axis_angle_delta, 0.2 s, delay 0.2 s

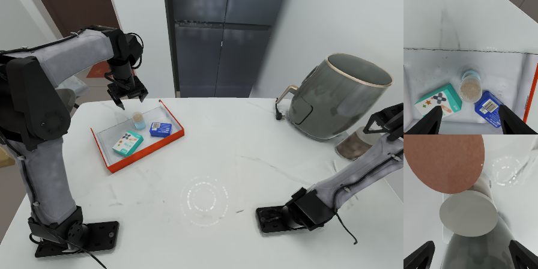R 231 -669 163, 15 -3 -99, -24 97 -7, 92. L 423 203 136, 16 12 -98, 54 -84 -2, 70. Camera -65 -4 568, 59 -9 -80, -9 -99 4

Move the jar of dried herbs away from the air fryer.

right position: -0.4 -0.7 -0.9; rotation: -0.88 -0.30 0.37 1.1
left position: -0.1 -0.3 -1.5; rotation: -0.07 0.20 -0.98 15.4; gripper: 6.9
